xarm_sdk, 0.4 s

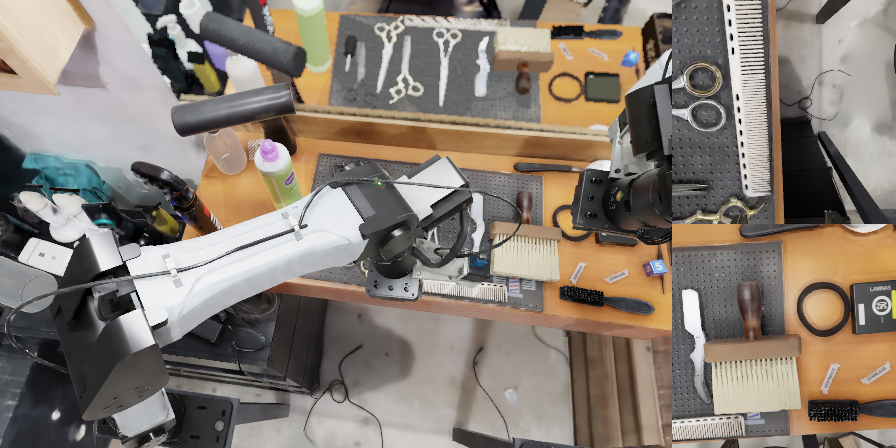R 323 -259 191, 35 -4 -94, -8 -100 1, 40. L 229 -30 108, -3 -22 -97, -100 4 2, 36. Camera 55 5 714, 38 12 -92, 13 -99 -7
right.set_servo_cartesian([322.6, -258.8, 190.9, 179.6, -20.5, -4.7])
right.set_gripper_position(367)
left.set_servo_cartesian([229.0, -29.8, 107.5, 178.7, -12.8, -92.0])
left.set_gripper_position(330)

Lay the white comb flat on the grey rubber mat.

right.set_servo_cartesian([322.6, -258.8, 191.0, 179.6, -20.5, -4.7])
right.set_gripper_position(372)
left.set_servo_cartesian([220.8, -38.8, 148.4, 179.4, -15.7, -91.3])
left.set_gripper_position(328)
